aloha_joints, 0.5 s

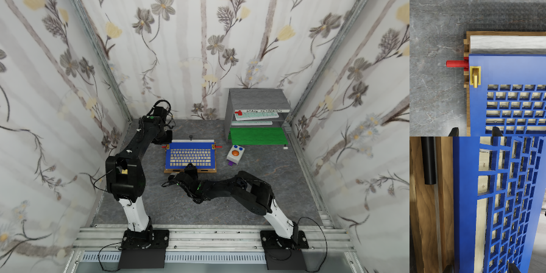R joints 66 131 80 11 49 -57, 334 127 51, 89 14 -44, 44 6 90, 39. L joints -7 107 97 -59 -1 -8, 426 262 162, 33 0 -94, 2 -100 1, 25. Camera -107 61 878, 63 -1 -78, 0 -100 2
[-0.125, 1.862, 1.684, -1.031, -0.019, -0.143, 0.26, 1.146, 2.286, 1.388, 0.193, 0.856, -0.986, 0.41]

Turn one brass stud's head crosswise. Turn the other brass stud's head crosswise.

[-0.125, 1.862, 1.684, -1.031, -0.019, -0.143, 0.26, 1.170, 2.235, 1.357, 0.152, 0.880, -0.956, 0.42]
